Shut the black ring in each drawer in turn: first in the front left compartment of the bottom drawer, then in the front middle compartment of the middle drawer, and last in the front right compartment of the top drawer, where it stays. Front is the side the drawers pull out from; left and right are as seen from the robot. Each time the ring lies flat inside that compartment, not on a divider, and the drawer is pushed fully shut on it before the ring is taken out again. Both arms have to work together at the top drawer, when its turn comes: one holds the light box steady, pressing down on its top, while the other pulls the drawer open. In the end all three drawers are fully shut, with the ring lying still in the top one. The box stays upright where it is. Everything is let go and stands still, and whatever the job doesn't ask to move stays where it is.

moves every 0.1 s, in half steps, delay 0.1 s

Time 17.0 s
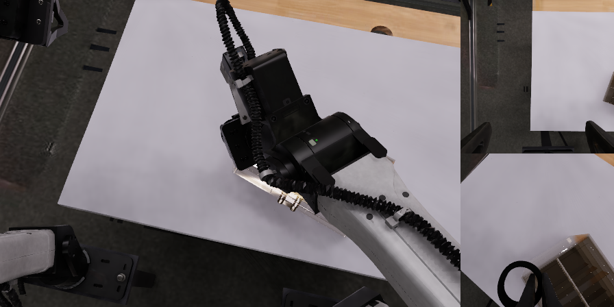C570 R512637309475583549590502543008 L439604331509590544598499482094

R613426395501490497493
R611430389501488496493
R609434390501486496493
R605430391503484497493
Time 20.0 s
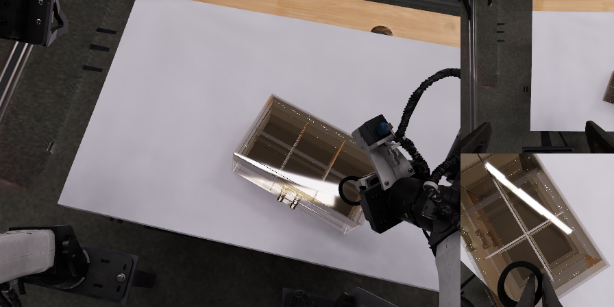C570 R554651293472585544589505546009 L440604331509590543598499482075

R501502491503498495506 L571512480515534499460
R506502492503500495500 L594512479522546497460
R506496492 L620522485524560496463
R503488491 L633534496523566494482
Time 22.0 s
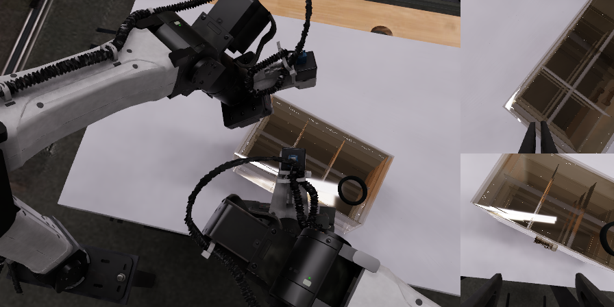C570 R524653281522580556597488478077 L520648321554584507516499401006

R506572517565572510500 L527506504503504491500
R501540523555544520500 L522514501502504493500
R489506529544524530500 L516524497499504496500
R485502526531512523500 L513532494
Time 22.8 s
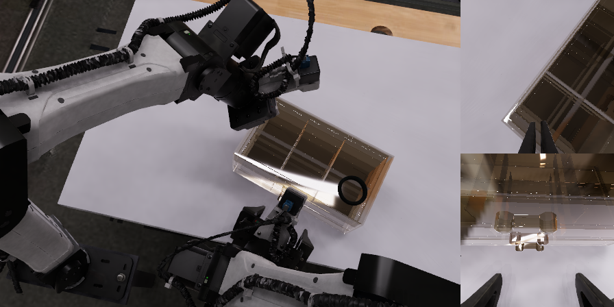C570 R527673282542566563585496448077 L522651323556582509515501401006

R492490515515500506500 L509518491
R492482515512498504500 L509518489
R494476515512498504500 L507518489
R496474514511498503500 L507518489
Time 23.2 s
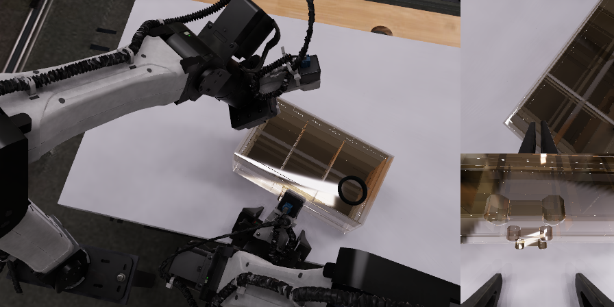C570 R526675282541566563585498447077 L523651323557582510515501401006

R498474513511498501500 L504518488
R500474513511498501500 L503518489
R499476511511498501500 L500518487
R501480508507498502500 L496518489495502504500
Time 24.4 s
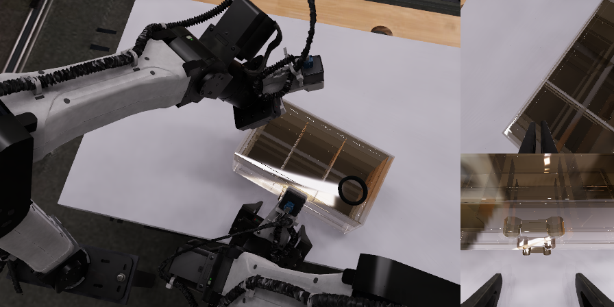C570 R526671283539563567585502448077 L525651323560579510514502401006

L488516489494500508500
L488516489494500508500
R501510508501500497500 L488516489494500508500
R501520516505500496500 L488516489494500508500
R504522524507498496500 L488516489494500508500
R506522532509498497500 L488516489494500508500
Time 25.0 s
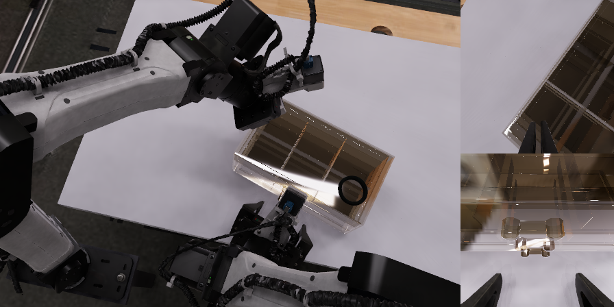C570 R527673284542561567586499448077 L525651323560579510514502401006

R500512532509498501500 L488516489494500508500
R493508530509498503500 L488516489494500508500
R489506523508496504474 L488516489494500508500
R491506516508496504474 L488516489494500508500
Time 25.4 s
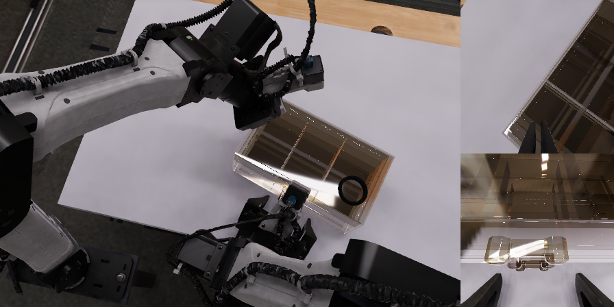C570 R529673287542560568585499448072 L525651323560579510514502401006

R491506511506498504487 L488516489494500508500
R491506509506498504500 L488516489494500508500
R489506510506500504500 L488516489494500508500
R491506509506500504500 L488516489494500508500
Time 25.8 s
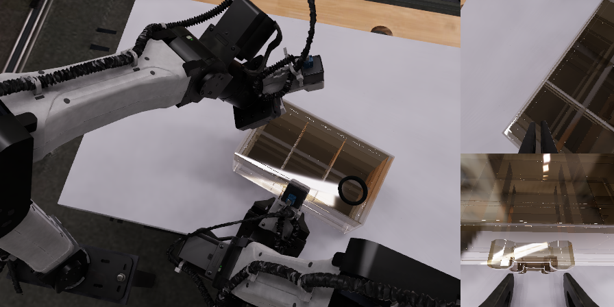C570 R528674288542559569586499449052 L525651323560579510514502401006

R492504507 L488516489494500508500
R493502504 L488516489494500508500
R497502503 L488516489494500508500
L488516489494500508500
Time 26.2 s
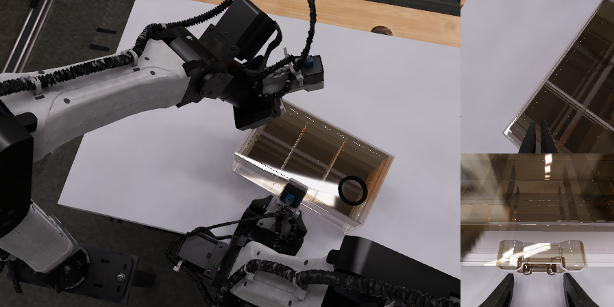C570 R527674289541558570586501449052 L525651323560579510514502401006

L488516489494500508500
L488516489494500508500
L488516489494500508500
L488516489494500508500
R506500504503500497500 L488516489494500508500
R509500509506500494500 L488516489494500508500
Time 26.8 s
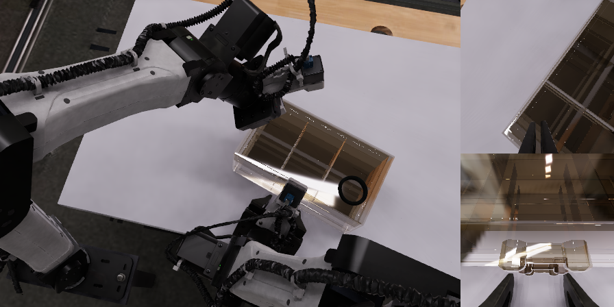C570 R527674289541558571586502449052 L525651323560579510514502401006

R507500508507500496500 L488516489494500508500
R502498506 L488516489494500508500
R497498505 L488516489494500508500
R497498503 L488516489494500508500
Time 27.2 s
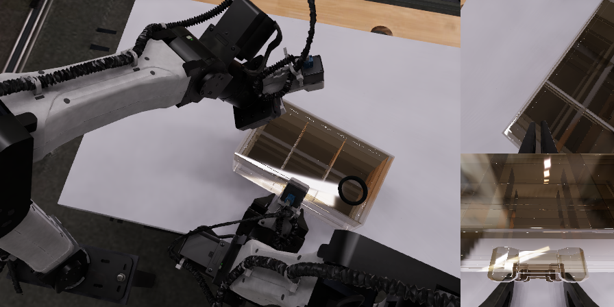C570 R529674290542555572586501449052 L525651323560579510514502401006

L488518489494500508500
L488516489494500508500
L488516489494500508500
L488516489494500508500
R498500501500500500481 L488516489494500508500
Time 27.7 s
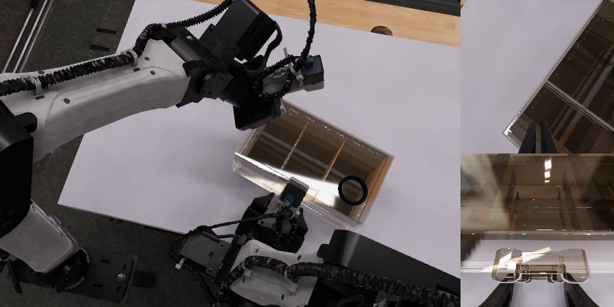C570 R528674290542555572586501449052 L525651323560579510514502401006

R498500501500500500481 L488516489494500508500
R500500500500500500489 L488516489494500508500
L488516489494500508500
L488516489494500508500
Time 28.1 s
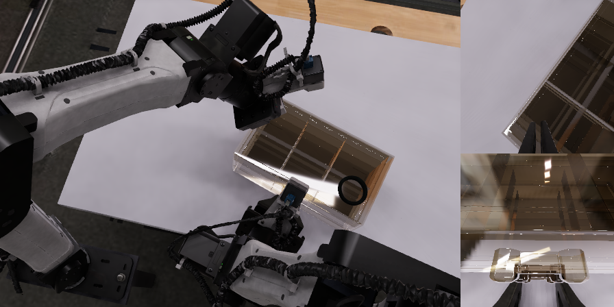C570 R529674290542555572586501449036 L525651323560579510514502401006

L488516489494500508500
L488516489494500508500
L488516489494500508500
R496500495497500503500 L488516489494500508500
R493500492493500504500 L488516489494500508500
R489500485488500508500 L488516489494500508500
R485500475480500511500 L488516489494500508500
R481500468473502515500 L488516489494500508500
R477502461470502516500 L488518489494500508500
R476502460468502517500 L488516489494500508500
R473502456466502520500 L488516489494500508500
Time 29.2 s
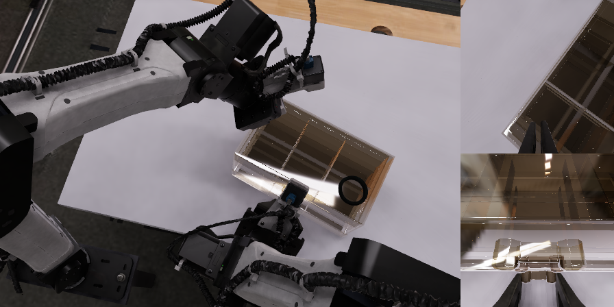C570 R527674287539562568586501449036 L525651323560579510514502401006

R472502454465502520500 L488516489494500508500
R472502453465502520500 L488516489494500508500
R472502453465502520500 L488516489494500508500
R469502451463502521500 L488516489494500508500
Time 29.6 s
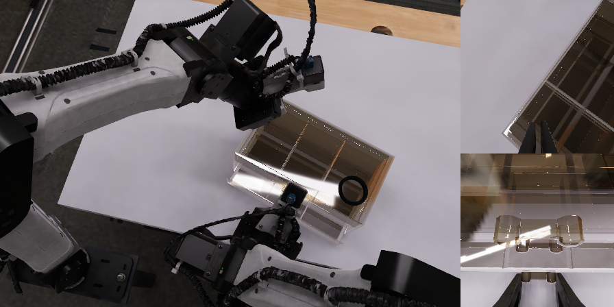C570 R525675283535572560586501449036 L525651323560579510514502401006

R468504449463502521500 L488516489494500508500
R468502448461502522500 L488516489494500508500
R468502448461502522500 L486516490494500508500
R467502446459500522500 L486516490494500508500
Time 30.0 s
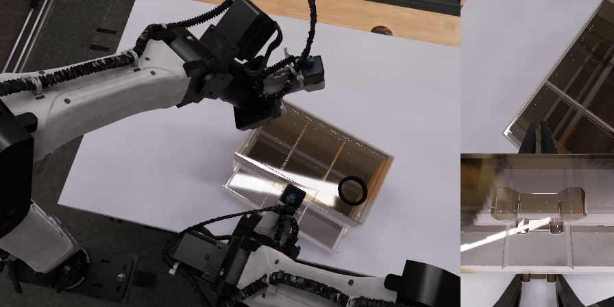C570 R522675279530580552586501448036 L525651323560579510514502401006

R467502446466500520500 L486516490494498508500
R466502444472500516500 L486516490494498508500
R466500444477502512500 L486516490494500508500
R466500444480502511500 L486516490494500508500
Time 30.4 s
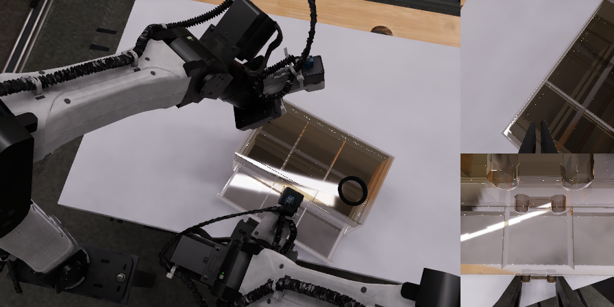C570 R520675276527584547586501449036 L525651323560579510514502401006

R467500446482504510500 L486516490494500508500
R468502448484504509500 L486516490494498508500
R468500449485504507500 L486518490494498508500
R469500451485506507500 L486516490494498508500
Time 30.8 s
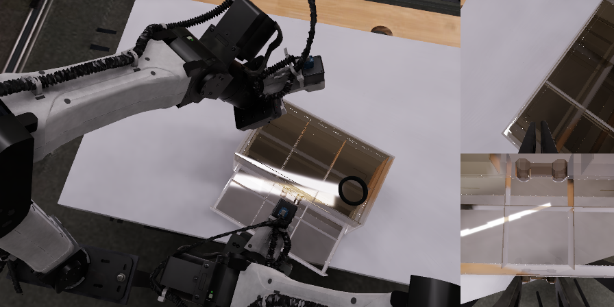C570 R517675270525586545586501450036 L525651323560579510514502401006

R470500455485506507500 L486516490494500508500
R472500459485506507500 L486516490494500508500
R475500464485506507500 L486516490494500508500
R477500468487506506500 L486516490494498508500
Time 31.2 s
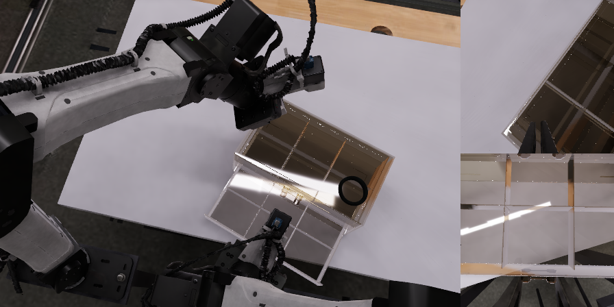C570 R515675267525586544586501450036 L525651323560579510514502401006

R480500471487504506500 L486516490494498508500
R481500475487504506500 L486516490494500508500
R484500476487504506500 L486516490494500508500
R484500476487504506500 L486516490494500508500
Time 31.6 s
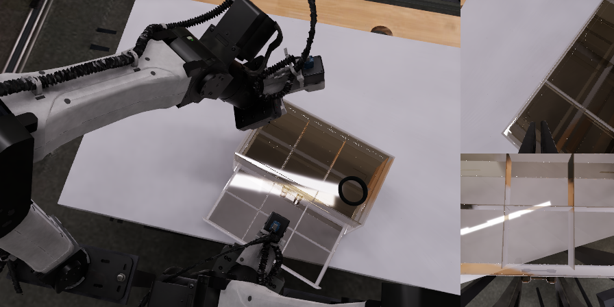C570 R515675266525586544586501449036 L525651323560579510514502401006

R484500476487504506540 L486516490494498508500
R485500480487504506540 L486516490494498508500
R494500487492504503524 L486518490494498508500
R503500495 L486516490494500508500
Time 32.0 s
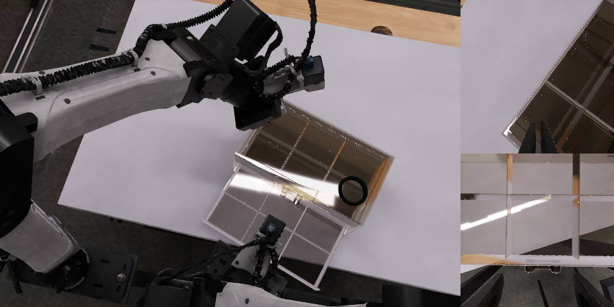C570 R512675263522589539586501448076 L525651323560579510514502401006

R506500500 L486516490494500508500
R507498502 L486516490494500508500
R506498504 L486516490494498508500
R506498504 L486516490494498508500
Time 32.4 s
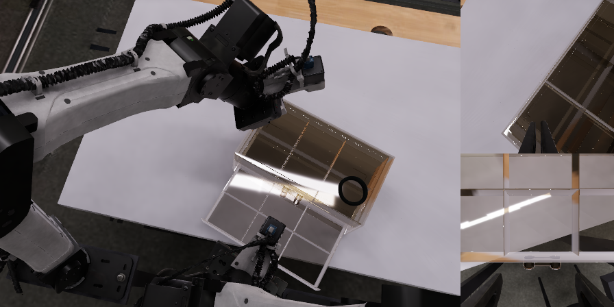C570 R512675263523590538585501447077 L525651323560579510514502401006

R505498503 L486518490494500508500
R505498503 L486518490494500508500
R495490510 L486516490494500508500
R484482516 L486516490494498508500
R477456520 L486516490494498508500
R480436522 L486516490494500508500
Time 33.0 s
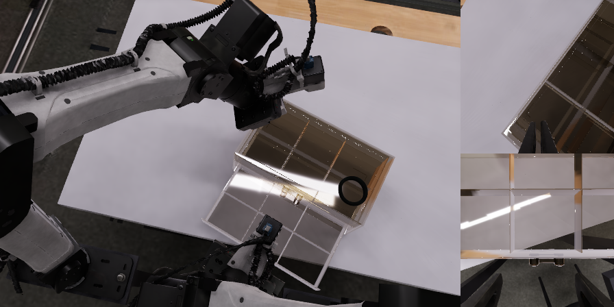C570 R509673264522590538585502447077 L525651323560579510514502401006

R506424523 L486516490494500508500
R531418523503496495500 L486516490494500508500
R537422517503496497500 L486516490494498508500
R527424512504494499500 L486516490494498508500
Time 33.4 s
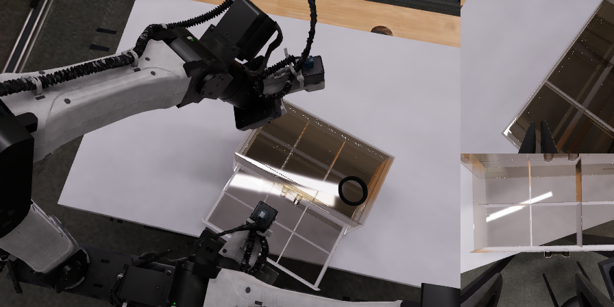C570 R509662266521590538584503446077 L525651323560579510514502401006

R515416508504486501500 L486516490494500508500
R513404508507480502500 L486516490494500508500
R523384511508460499460 L486516490494498508500
R532374513511444496460 L486516490494498508500
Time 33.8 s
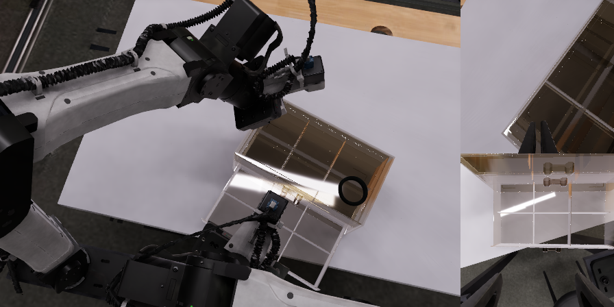C570 R509648267515590540587507452058 L525651323560579510514502401006

R565400531514430491464 L486516490494500508500
R592432549515424487484 L486516490494500508500
R614466565518422484492 L486516490494500508500
R616494564520414478500 L486516490494498508500
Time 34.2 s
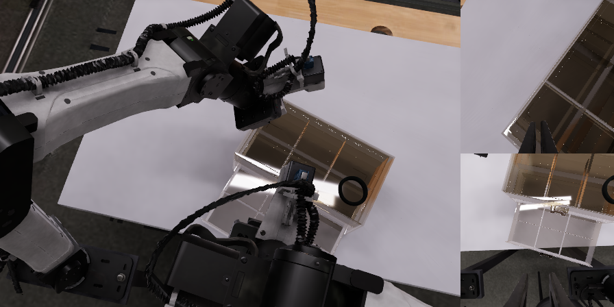C570 R522633274502588548597511476023 L525651323560579510514502401006

R597506563518404479500 L486516490494498508500
R576504570518394484500 L486516490494500508500
R573502585518384490500 L486516490494500508500
R580496600522372497500 L486516490494500508500
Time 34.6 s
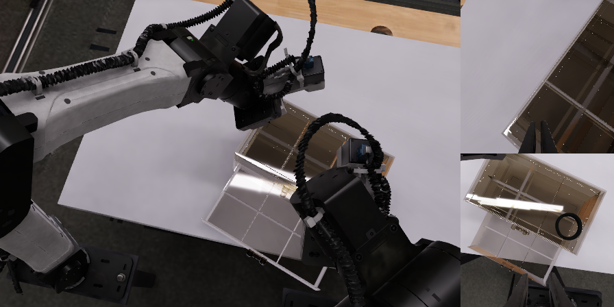C570 R540636278501590544600501495023 L525651323560579510514502401006

R577496605527378504500 L486516490494498508500
R579500611530388507500 L486516490494498508500
R568504608535402509500 L486516490494500508500
R554504600541420509500 L486516490494500508500
